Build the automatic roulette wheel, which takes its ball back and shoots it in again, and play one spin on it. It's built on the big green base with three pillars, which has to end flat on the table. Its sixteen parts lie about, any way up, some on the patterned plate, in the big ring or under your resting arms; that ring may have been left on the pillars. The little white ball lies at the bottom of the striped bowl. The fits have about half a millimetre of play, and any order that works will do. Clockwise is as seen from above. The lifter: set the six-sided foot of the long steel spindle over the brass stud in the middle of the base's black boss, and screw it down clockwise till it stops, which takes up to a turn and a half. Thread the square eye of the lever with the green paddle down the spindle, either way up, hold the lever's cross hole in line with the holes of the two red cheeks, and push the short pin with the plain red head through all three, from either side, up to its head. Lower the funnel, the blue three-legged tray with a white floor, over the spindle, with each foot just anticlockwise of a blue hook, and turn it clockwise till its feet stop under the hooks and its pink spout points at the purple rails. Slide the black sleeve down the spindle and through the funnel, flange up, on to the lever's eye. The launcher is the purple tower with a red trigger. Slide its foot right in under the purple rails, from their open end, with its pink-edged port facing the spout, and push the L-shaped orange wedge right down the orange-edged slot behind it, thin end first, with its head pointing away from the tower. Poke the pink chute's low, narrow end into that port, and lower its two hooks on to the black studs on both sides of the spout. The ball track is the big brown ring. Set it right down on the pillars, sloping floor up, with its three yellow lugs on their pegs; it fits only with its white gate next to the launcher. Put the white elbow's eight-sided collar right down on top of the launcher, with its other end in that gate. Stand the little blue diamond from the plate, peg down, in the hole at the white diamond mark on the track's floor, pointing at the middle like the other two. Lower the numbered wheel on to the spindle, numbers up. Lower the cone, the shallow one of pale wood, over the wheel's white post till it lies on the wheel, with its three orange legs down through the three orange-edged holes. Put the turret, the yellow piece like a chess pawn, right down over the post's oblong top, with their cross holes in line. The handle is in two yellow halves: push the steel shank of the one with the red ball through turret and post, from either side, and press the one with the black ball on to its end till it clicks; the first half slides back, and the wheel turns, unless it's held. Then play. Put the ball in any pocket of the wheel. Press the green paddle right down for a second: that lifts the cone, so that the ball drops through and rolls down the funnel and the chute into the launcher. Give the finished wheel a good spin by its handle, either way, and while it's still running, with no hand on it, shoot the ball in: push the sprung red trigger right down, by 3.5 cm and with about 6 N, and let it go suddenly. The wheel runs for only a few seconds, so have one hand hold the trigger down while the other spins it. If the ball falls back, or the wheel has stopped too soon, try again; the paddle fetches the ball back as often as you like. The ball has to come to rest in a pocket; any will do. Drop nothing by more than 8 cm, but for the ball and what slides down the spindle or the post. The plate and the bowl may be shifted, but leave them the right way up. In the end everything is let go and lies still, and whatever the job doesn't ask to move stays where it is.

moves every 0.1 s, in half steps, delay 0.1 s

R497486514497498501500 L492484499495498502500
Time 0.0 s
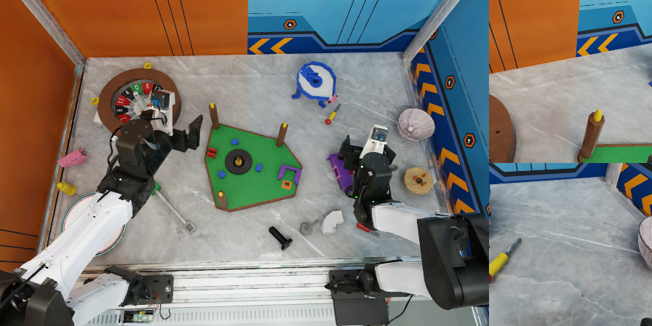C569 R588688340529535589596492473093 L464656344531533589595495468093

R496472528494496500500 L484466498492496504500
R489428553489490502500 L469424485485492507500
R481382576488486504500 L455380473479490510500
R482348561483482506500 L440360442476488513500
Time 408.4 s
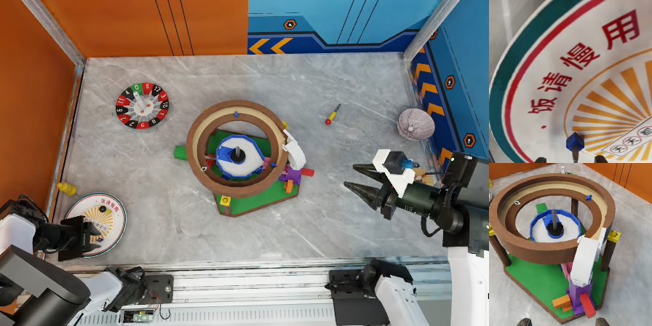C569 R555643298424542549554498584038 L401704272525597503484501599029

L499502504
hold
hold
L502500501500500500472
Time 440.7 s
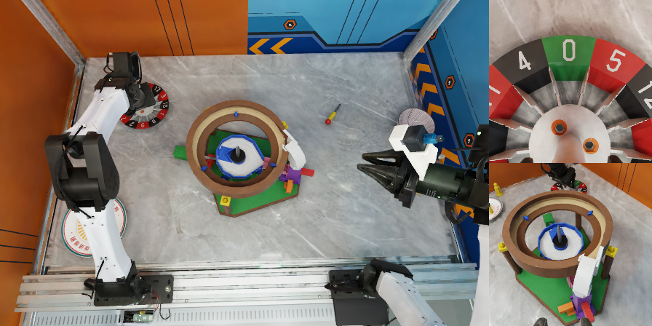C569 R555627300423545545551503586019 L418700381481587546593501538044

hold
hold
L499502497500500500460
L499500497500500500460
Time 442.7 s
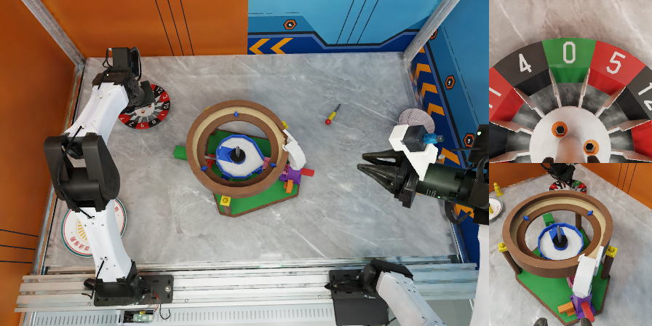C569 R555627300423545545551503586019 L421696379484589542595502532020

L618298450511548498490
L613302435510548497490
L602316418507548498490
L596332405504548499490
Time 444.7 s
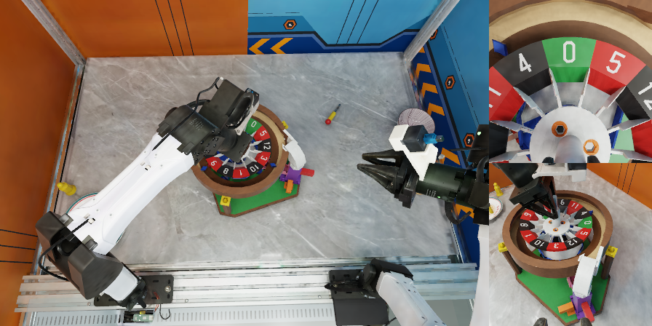C569 R555627300423545545551503586019 L497660327526589537582500443020

L503470499509498493490
L503468499508498495490
L503466499508498495490
L503466499508498495490
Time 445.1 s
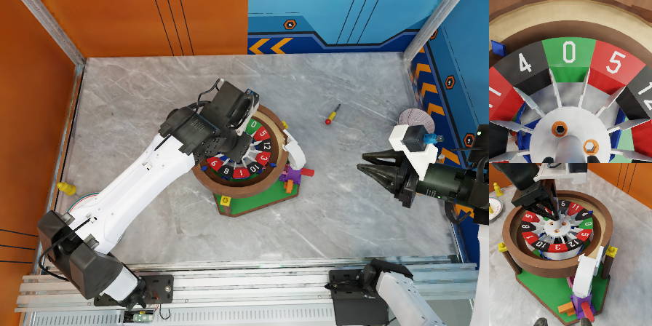C569 R555627300423545545551503586019 L498661327526589538583500444020

L501466498508498495490
L500470500508498495490
L502480501506500496490
L504492501
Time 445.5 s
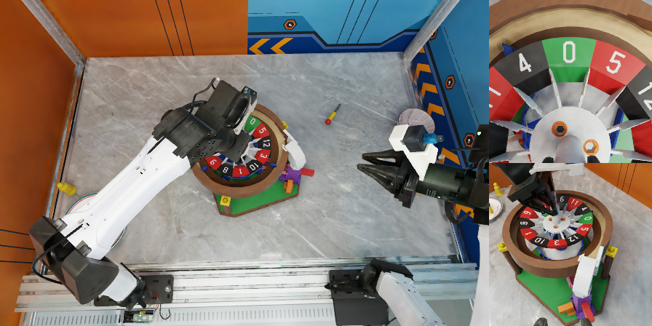C569 R555627300423545545551503586019 L497658327527587541583500445020

L505502504
L505502504
L505502504
L503504503
L503504503
L503504503
L502504501
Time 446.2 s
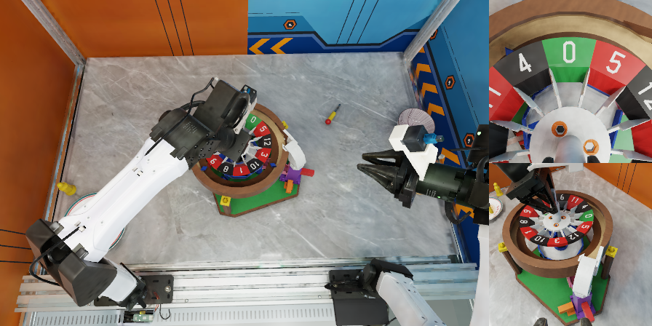C569 R555627300423545545551503586019 L497656327528587542583500445020

L502504501
L502504501
L502504501
L502504501
L502504501
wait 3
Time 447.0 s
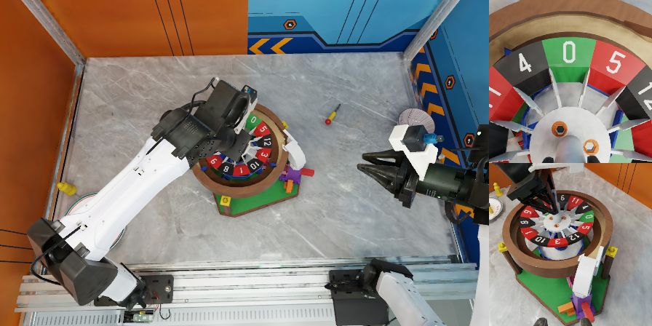C569 R555627300423545545551503586019 L497657327527587541583500445020

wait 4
L500504500500500500506
L500508500
L502512501
L502516501
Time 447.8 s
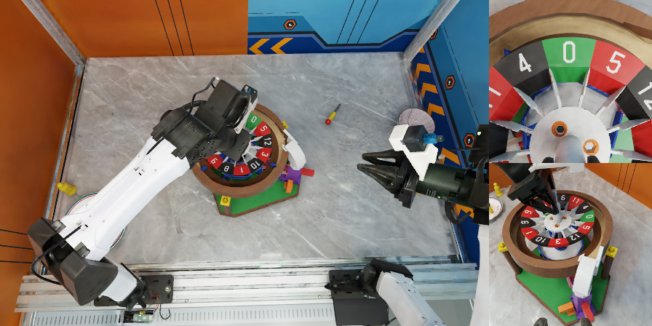C569 R555627300423545545551503586019 L498657327528586542583500445020

L501516498
L497518497
L495522496
L493524495
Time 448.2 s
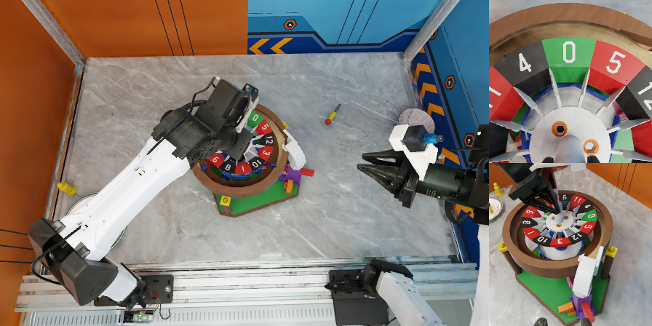C569 R555627300423545545551503586019 L498656328529586543583500445020

L494528494
L494532494
L493532495
L495530496
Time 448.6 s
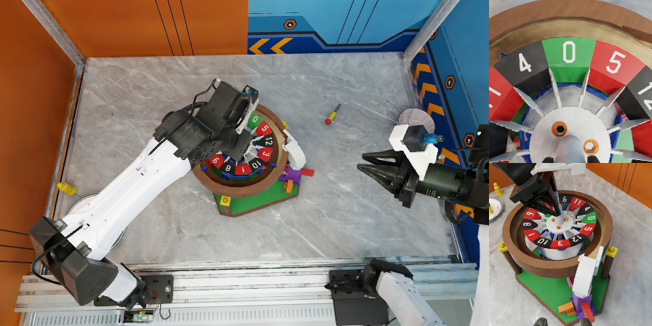C569 R555627300423545545551503586019 L498658328528586542583500445020

L495524496
L495524496
L493520495
L494518494
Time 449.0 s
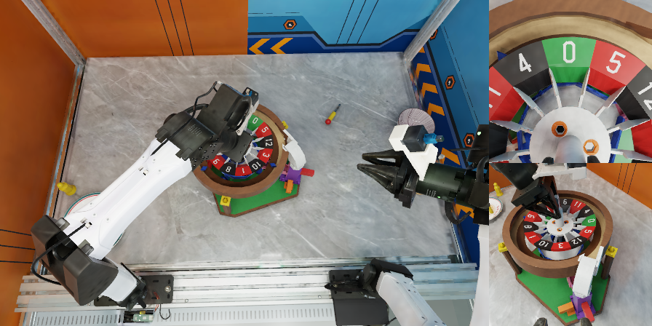C569 R555627300423545545551503586019 L498660328528586542583500445020

L494518494
L494518494
L494518494
L493516495
L497510497
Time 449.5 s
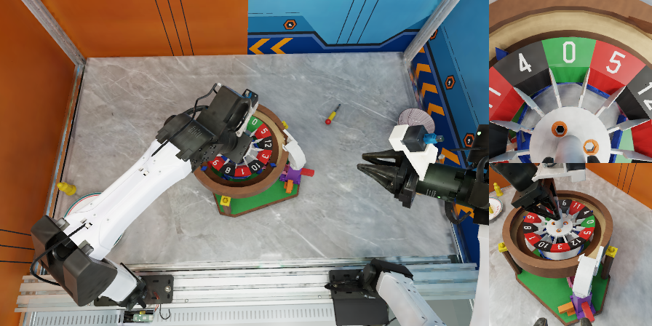C569 R555627300423545545551503586019 L498662327527587542583500445020

hold
L500494500
L500494500
L500494500
L500494500
L500494500
L500494500
L500494500
L500494500
L500496500
L500496500
L500496500
L500496500
L500496500
L500496500
L500496500
L500496500
L500496500
L500506500
L502516501
L502526501
L500532500
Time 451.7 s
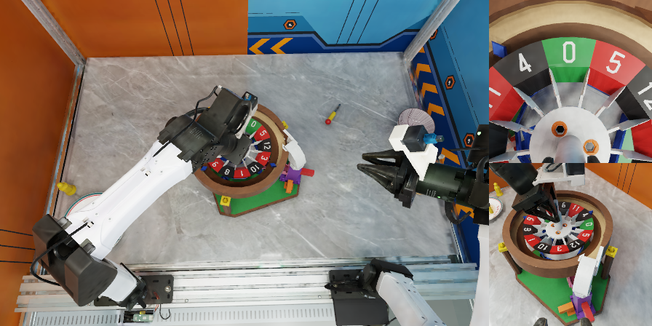C569 R555627300423545545551503586019 L498663327527587541583500445020

L500534500
L500526500
L500522500
L500522500
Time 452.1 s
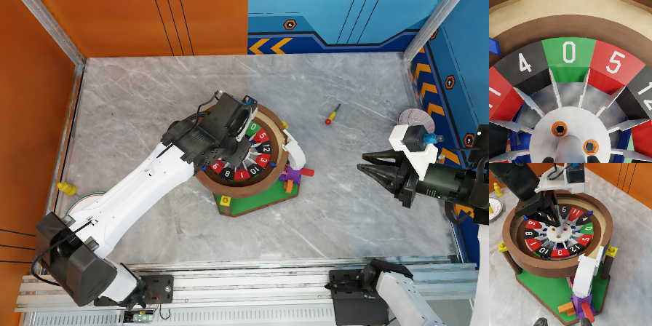C569 R555627300423545545551503586019 L498667327527587541583501445020

L500524500
L500524500
L500522500
L500516500
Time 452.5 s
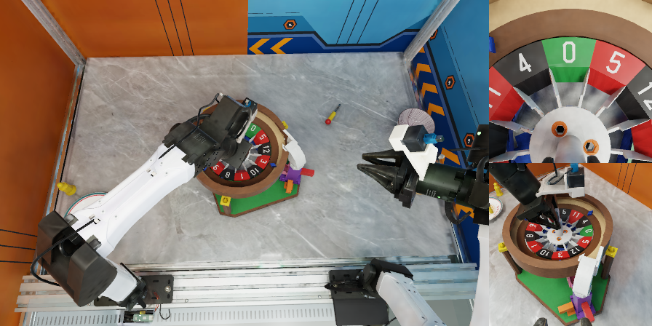C569 R555627300423545545551503586019 L498669327527587541583501445020

L501514498
L501510498
L500510500
L501510498
L501510498
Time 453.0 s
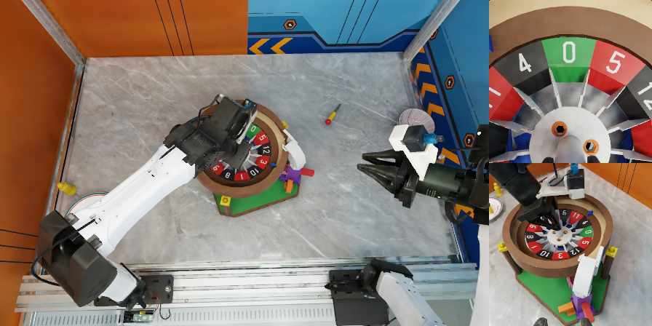C569 R555627300423545545551503586019 L498670327527587541583501445020

L500508500
L500508500
L500506500
L500506500
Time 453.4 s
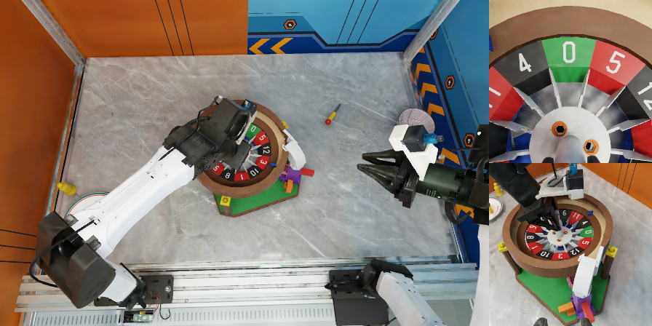C569 R555627300423545545551503586019 L498670327527586542583500445020

L500506500
L500506500
L500506500
L500506500
L500506500
L500506500
L500506500
L500506500
L500506500
L500506500
L500506500
L501506498
L501506498
L500502500498500499514
L500500500500500500513
L499500497500500500508
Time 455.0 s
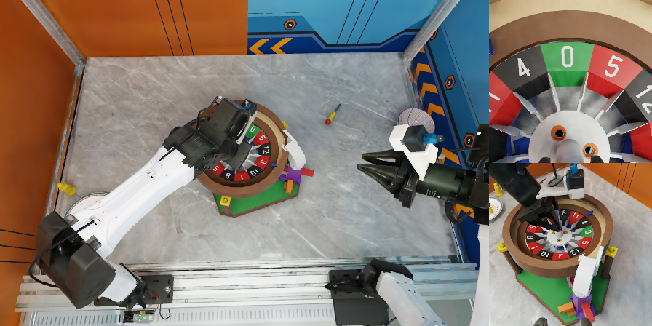C569 R555627300423545545551503586019 L498670328528586543583500445028

L494504494
L491506490494500504500
L491502490494500504500
L491502490494500504500
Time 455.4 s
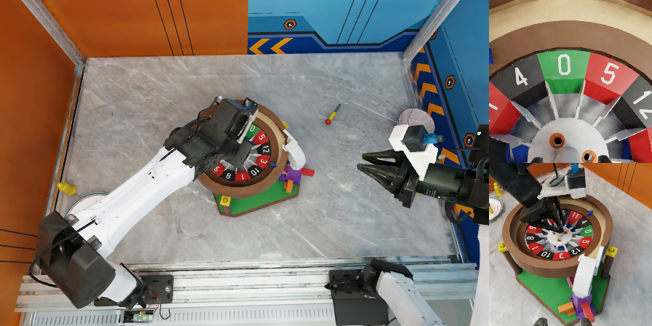C569 R555627300423545545551503586019 L499670328529585544583500445033

L491502490494500504500
L493502491494500504500
L494500494
L497496497
L502494501
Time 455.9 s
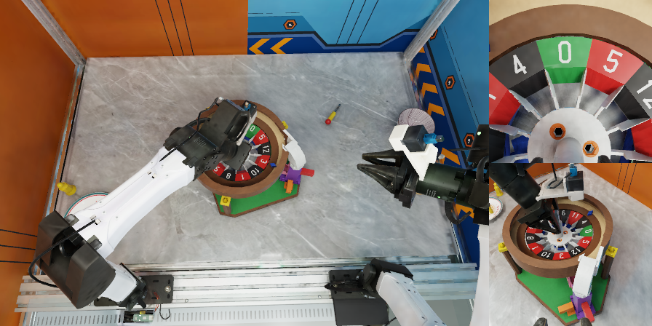C569 R555627300423545545551503586019 L498671327528586542583500445033

L503492503
L503496503
hold
hold
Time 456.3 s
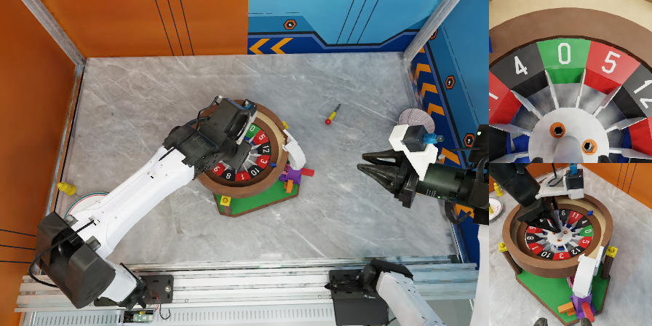C569 R555627300423545545551503586019 L498670327528586542583500445033

hold
R511508510495504496500 L497492497
R520518520489510494500 L493484491
R548540543478520484511 L483464483
R572558558471530475511 L473444475498500499500
R595572567463536467506 L443428475498502495500
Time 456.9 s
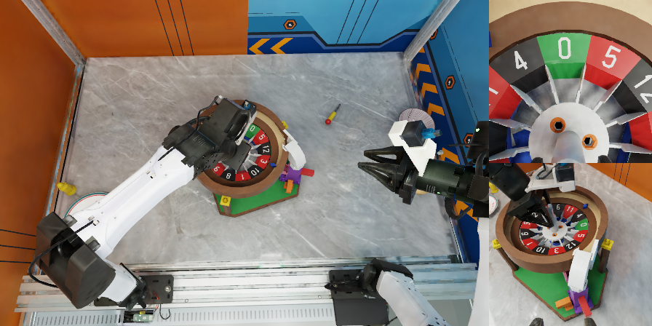C569 R558631303426549545555506583026 L497669326527587541583500444033

R608578565458540463500 L417422476495504492500
R617580553456540458500 L376432478490506486500
R622580545456540456500 L358444476487512483500
R626582533454538456500 L357450461490518475500
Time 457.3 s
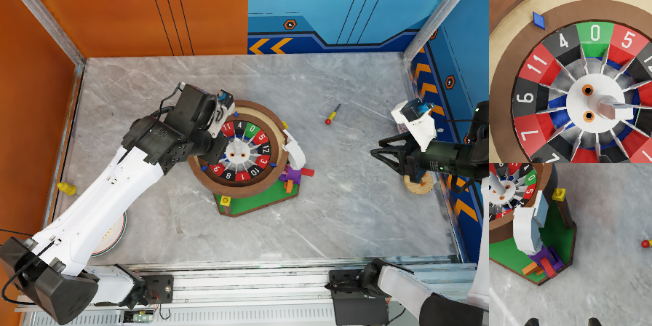C569 R573644315442569544570515569029 L483657325531586539584494446033

R632586525450538456500 L366454441492522469500
R636584511448536456500 L386452420499526463500
R638582501448536456500 L401446411507526458500
R641580488447534453500 L422436404520524456500
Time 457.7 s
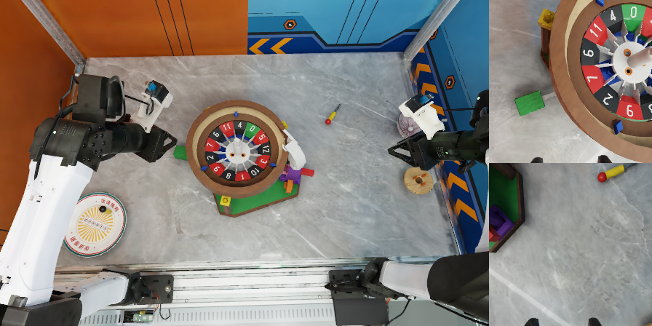C569 R591659320463587532584517552029 L456647321543581540582482446033

R641578481447532453500 L436428400530522453500
R643574471445528452500 L458420404542518456500
R643570463442526453500 L473418411548514456500
R630566460449522458500 L494434428543512463500
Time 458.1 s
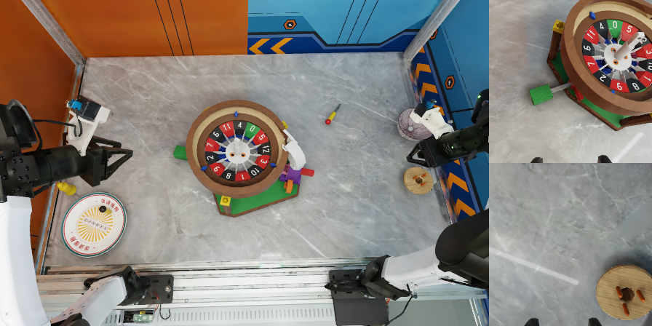C569 R611673319484598511593511535029 L439635309556564553579478443033

R615562459454518462500 L507448445537512469500
R581554464469512469500 L521470467522514476500
R556550474479506475500 L519486482511512481500
R535540481487502483500 L519496490504510484500
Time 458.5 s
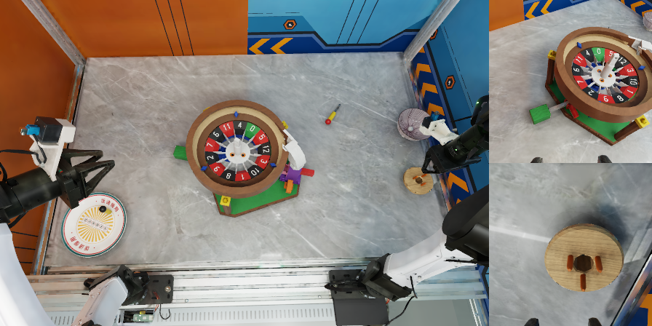C569 R625683315498600493597504525029 L437627302562548562576482438033

R522536480489502490500 L514500492500506487500
R518524485490502492500 L511502493500504487500
R516516487491502495500 L508502495500504489500
R514512486491502495500 L508502495499502491500
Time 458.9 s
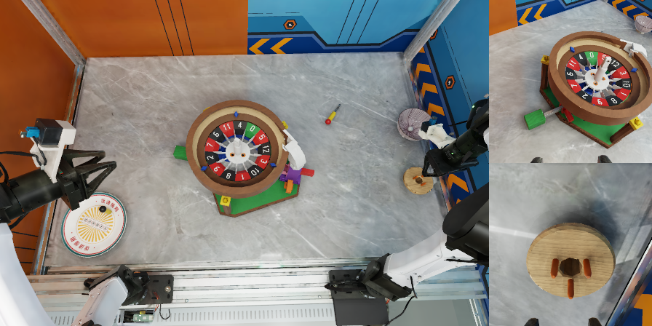C569 R628687314502600492597500525029 L438626301565546561574481435033

R510510484491502497500 L506500496498502493500
R509510482489502496500 L503502497
R509510482489502496500
R506508483491500497500
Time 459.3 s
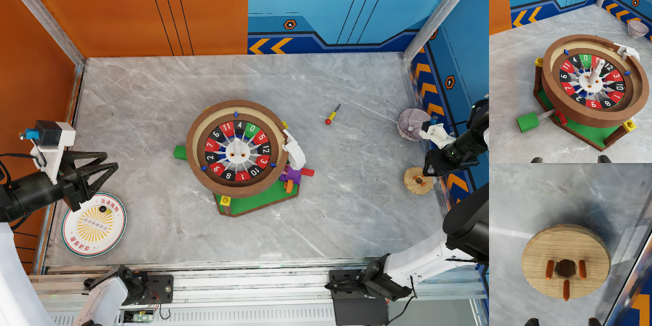C569 R628687314503600492597499524029 L439626301567543560572478435033

R503506486492500499500
R501502492
R499500496
R499498497
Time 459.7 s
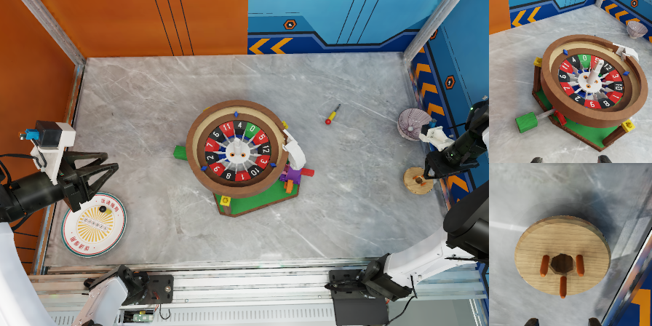C569 R629689312504599488597499524029 L439626301567543560572478435033

R498496499
R499496502
R499496502
R501496503
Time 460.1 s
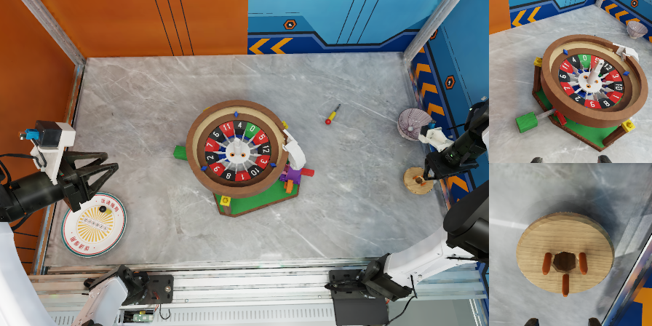C569 R629689312504599487597500524029 L439626301567543560572478435033

R501496503
R501496504
R501496504
R501496503
R501496503
R501496504
R501496504
R501498503
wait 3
R500512500
R501528496
R500540494
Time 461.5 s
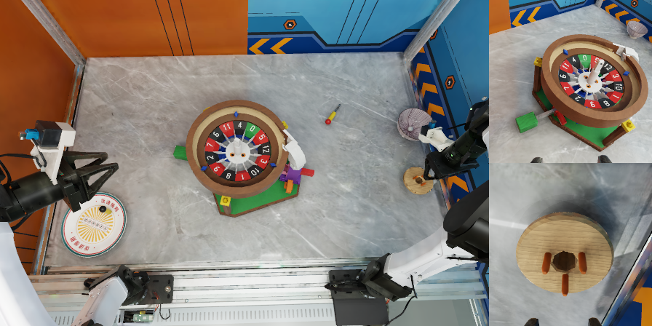C569 R629689312504599487597499524029 L439626301567543560572478435033

R498548489
R499544491
R499538496
R501536496
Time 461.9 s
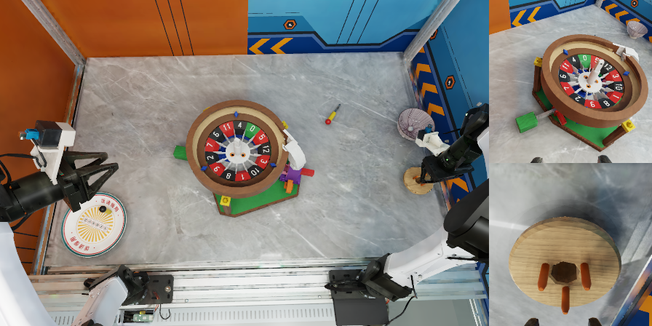C569 R629694311504599487597499523029 L439626301567543560572478435033

R498532493
R498532493
R498532493
R496534492
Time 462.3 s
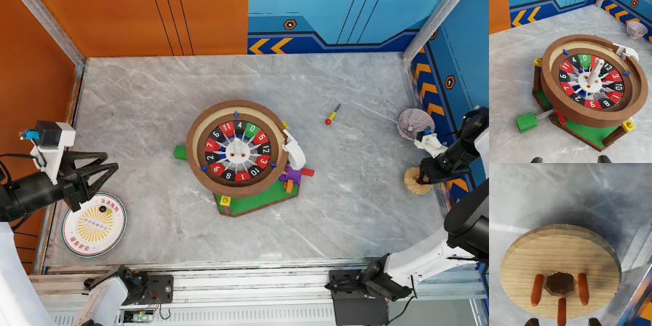C569 R630696311505599488597498523029 L439626301567543560572478435033

R496532492
R495528490
R495524492
R495522490496498505500
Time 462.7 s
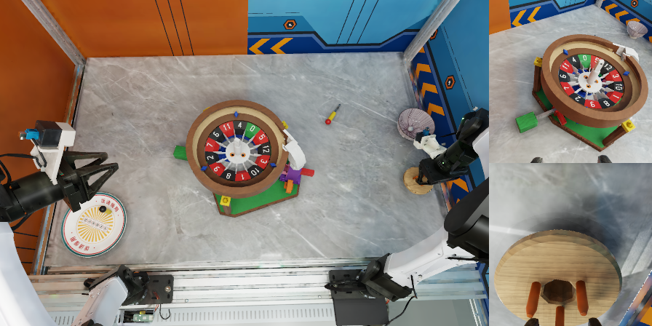C569 R630697311505599489597497523029 L439626301567543560572478435033

R495522490496498505500
R495522490496498505500
R493520491496498505500
R493512495
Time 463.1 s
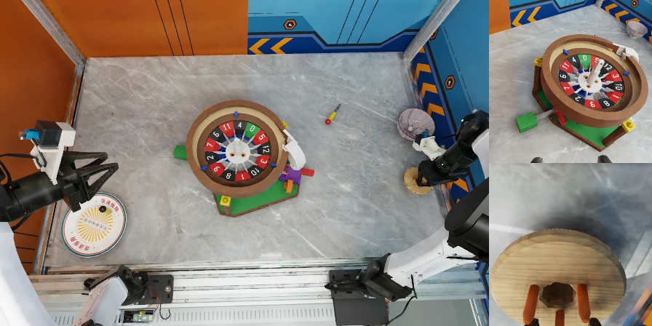C569 R630699310504599488597499523029 L439626301567543560572478435033

R497504501
hold
R499500502500500500471
R500498500500500500471
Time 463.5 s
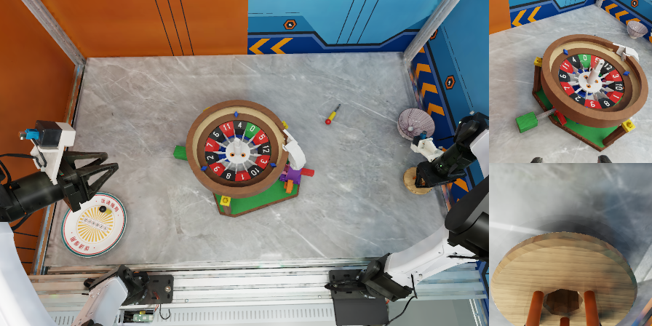C569 R629700310503599488597500524020 L439626301567543560572478435033

R500498500500500500490
R500498500500500500495
R500498500500500500495
R500498500500500500495
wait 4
R500490500 L507496511493500491500
R500482500 L514494520487500483500
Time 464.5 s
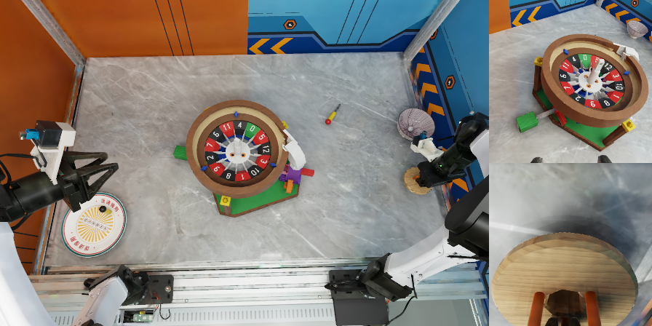C569 R629700310503599488597500524006 L439627301567543560572477435033

R496464505502502501495 L534484542471500464521
R492444510504502499495 L549472558459500449521
R477434539520510499495 L566462569446498438511
R462428563532516499495 L573450574439498433500
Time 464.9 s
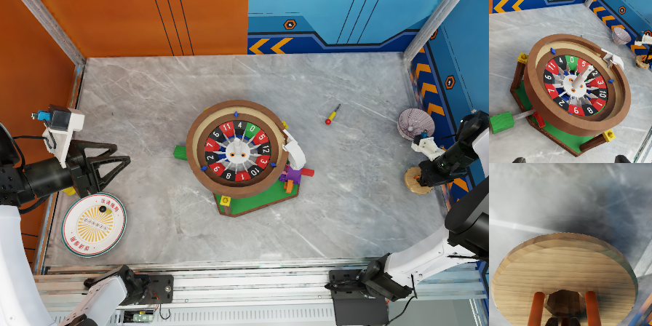C569 R629698310502599487597501524006 L444628307575543551567454441053

R431426590548526503495 L587444566435500434500
R412422613562532506495 L593440560430504434500
R400418623568536512495 L602442548427508437500
R393422618569536521495 L607442539423510442500
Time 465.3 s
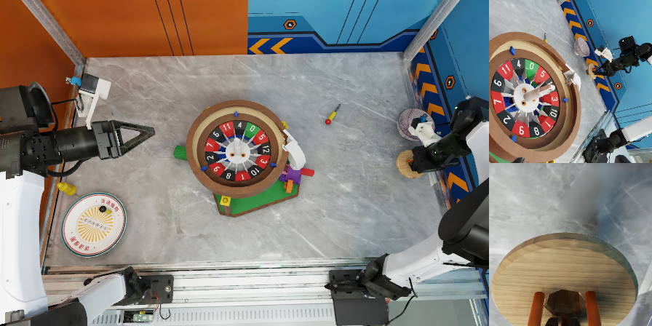C569 R618690321499600505599500515006 L457626317587535536547419465053

R386422608566534530495 L611444528421514448500
R380416601565532537495 L615442518421518454500
R375404593563528544495 L616444508421522460500
R369392586563524549495 L617446500419526466500
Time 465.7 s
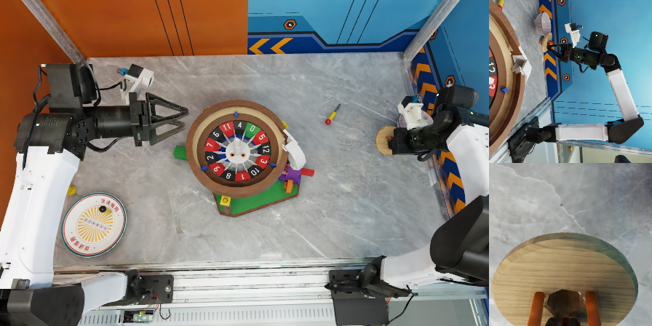C569 R600682334489595531599510503006 L475624321595525517526403502053

R364382574559518554495 L612452492427526473500
R362378563555512558495 L603456486435524479500
R359370547549506563495 L586460487457516484500
R360366534547502564495 L574464489477510487500
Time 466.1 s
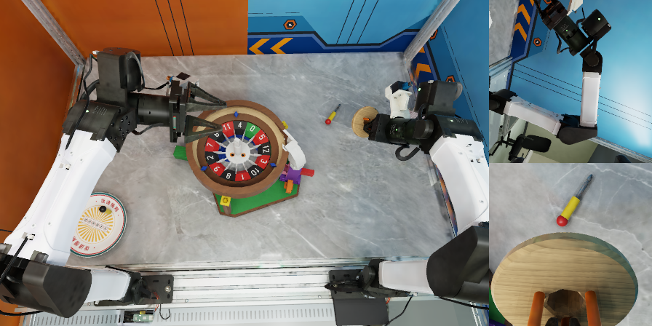C569 R580671341471582550594533499006 L493622320598518498517409537053

R359362514542496566495 L553472494491506490500
R359358502539492568495 L541484498496502494500
R361354483534486570495 L524484504
R364352471530480569495 L515490505
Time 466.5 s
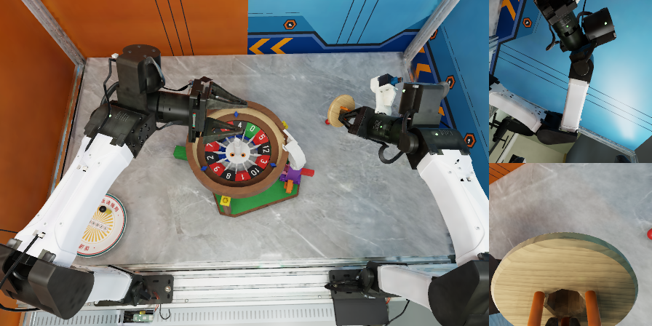C569 R559658341449564558580559505006 L502619318599513492516411544053

R370350455527476567495 L509494505
R374350441523472566495 L507496505
R383354423519466564495 L508496503
R391356409515462563495 L508496503
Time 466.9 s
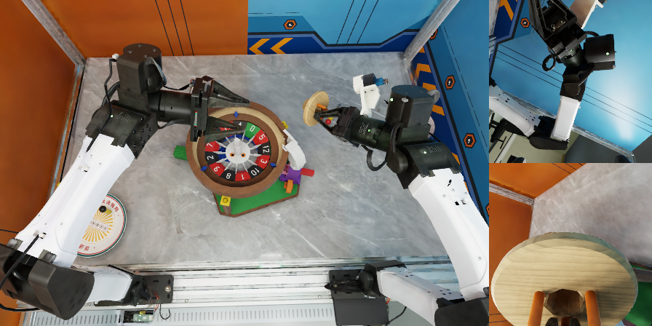C569 R539644333427544553558580514006 L502618318599513493515412544053

R405362399512460560495 L506498502
R414366392509458557495 L503500503
R436384408511464546495
R453400425512470536495
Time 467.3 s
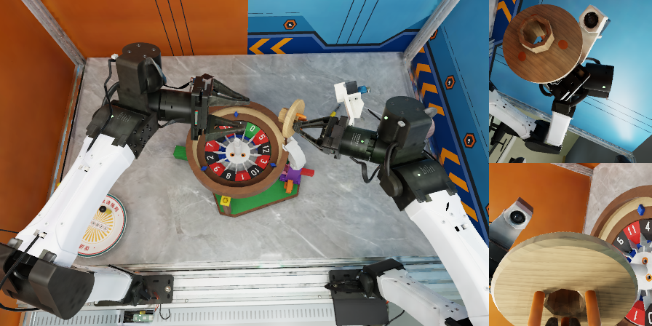C569 R524631319411524538533593519006 L502618319599513494514411543053

R474422454516482525495
R487438472517490517495
R494448481519494513495
R495452483521496512495
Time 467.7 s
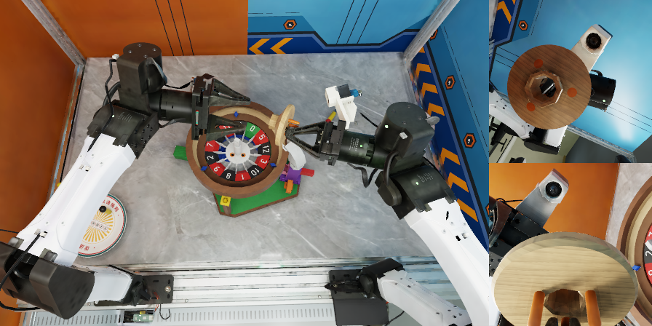C569 R520626313406517530523596518006 L503618319599513493514411543053

R495452485522496510495
R497452486522496510495
R496454488523496508495
R498464493519498507495
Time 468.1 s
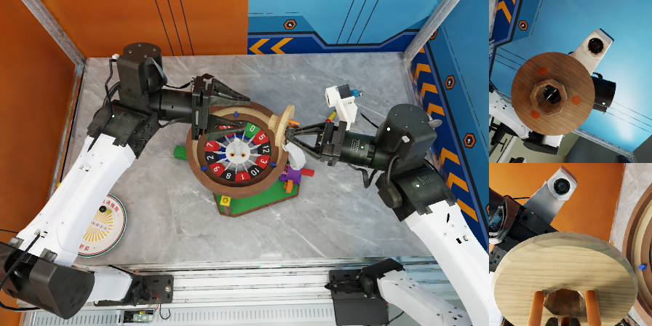C569 R520624312405514529520596520006 L503618319599513493514411543053

R498478499513498505495
R499490502506500502495
R499498504
R501502504
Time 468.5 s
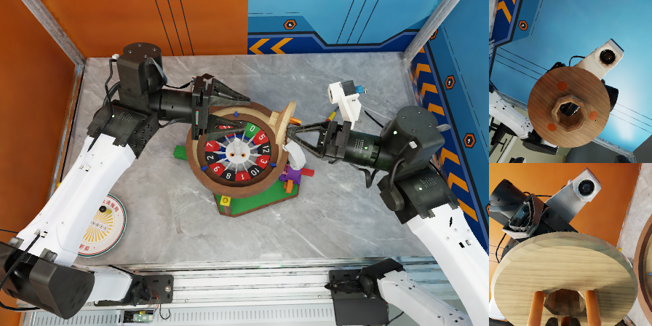C569 R520620311405509528517595527006 L503618319599513493514411543053

R501504504
R501504504
R501504503
R501504503
R501502503
R501504503
R501504503
R501504503
R501502503
R499502502
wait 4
